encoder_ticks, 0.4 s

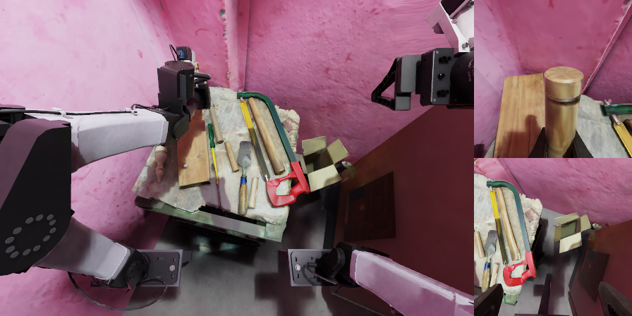R joints -12 77 99 -84 -7 -12, 275 -279 315, 47 3 -88, 3 -100 -2, 92. L joints -19 103 53 22 -13 -11, 479 113 125, 89 -7 -46, -4 -100 6, 21. Camera 54 0 561, 40 -1 -91, 0 -100 1
1908,2928,3169,1088,1967,1909,92,1829,3221,2656,2296,1899,1923,21

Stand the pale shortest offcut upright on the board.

1908,2928,3169,1088,1967,1909,92,1922,3359,2482,2900,2001,2064,0
